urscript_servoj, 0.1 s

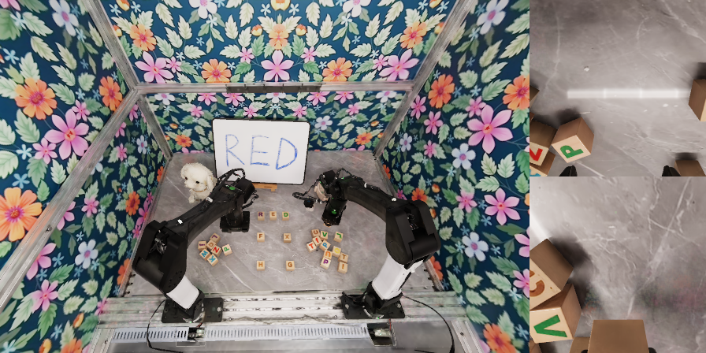R joints 18 103 71 -59 0 -46, 301 -207 65, -2 0 -100, 90 -43 -1, 28. L joints -30 93 70 -66 0 -29, 248 163 104, -2 1 -100, -1 -100 -1, 49. Camera -100 61 875, 62 -1 -79, -2 -100 0
servoj([0.3132, 1.7928, 1.2395, -1.0213, -0.0031, -0.8022]) # right
rq_move(177) # right
servoj([-0.5182, 1.6224, 1.2136, -1.1500, 0.0052, -0.5129]) # left
rq_move(120) # left

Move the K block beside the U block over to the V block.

servoj([0.3096, 1.8065, 1.1987, -0.9465, 0.0010, -0.8078]) # right
rq_move(255) # right
rq_move(117) # left
